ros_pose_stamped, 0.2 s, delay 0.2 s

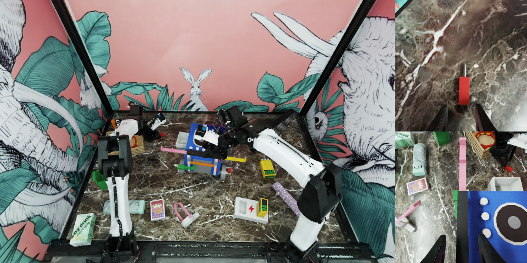R 324 24 220, 9 68 -72, 99 -15 -2, 39. L 555 272 29, 41 -40 -82, -76 -64 -7, 33. Camera -122 55 888, 63 0 -77, 0 -100 1
right_pose: {position: {x: 0.3239, y: 0.0239, z: 0.2198}, orientation: {x: -0.707, y: -0.601, z: -0.276, w: 0.249}}
right_gripper: {position: 0.0392}
left_pose: {position: {x: 0.5550, y: 0.2719, z: 0.0294}, orientation: {x: 0.861, y: -0.413, z: 0.281, w: 0.095}}
left_gripper: {position: 0.0325}

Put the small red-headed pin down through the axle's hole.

right_pose: {position: {x: 0.3225, y: 0.0227, z: 0.2296}, orientation: {x: -0.703, y: -0.601, z: -0.286, w: 0.250}}
right_gripper: {position: 0.0401}
left_pose: {position: {x: 0.5603, y: 0.2615, z: 0.0172}, orientation: {x: 0.864, y: -0.407, z: 0.279, w: 0.098}}
left_gripper: {position: 0.0323}
